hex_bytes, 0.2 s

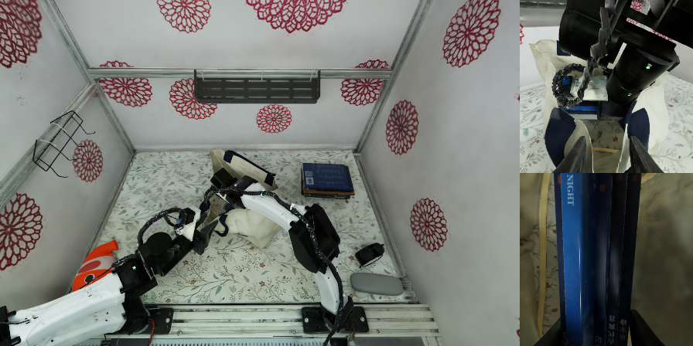R -67 768 490, -1 89 45, 52 -38 76, 50. L -156 663 362, 56 17 81, 83 0 -56, 41. Camera 881, 0 77 64, 100 0 0

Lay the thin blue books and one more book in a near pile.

8018047FA80780480175D800800800800800800FFF
